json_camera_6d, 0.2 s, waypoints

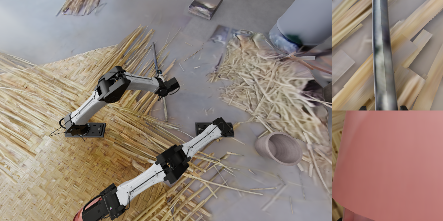R -270 455 573, -37 60 71, -62 -73 30, 79. L -40 -184 839, -14 -40 91, 98 -16 8, 32. Camera 746, 0 -36 -93
{"right": {"position": [-0.270, 0.455, 0.573], "rotation": [-0.696, 0.329, -0.638, -0.616, -0.731, 0.295], "gripper": 0.079}, "left": {"position": [-0.040, -0.184, 0.839], "rotation": [-0.115, -0.902, -0.416, 0.984, -0.160, 0.077], "gripper": 0.032}}

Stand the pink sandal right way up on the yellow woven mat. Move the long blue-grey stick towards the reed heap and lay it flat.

{"right": {"position": [-0.270, 0.453, 0.573], "rotation": [-0.698, 0.325, -0.638, -0.608, -0.740, 0.288], "gripper": 0.095}, "left": {"position": [-0.040, -0.183, 0.839], "rotation": [-0.115, -0.902, -0.416, 0.984, -0.160, 0.077], "gripper": 0.060}}
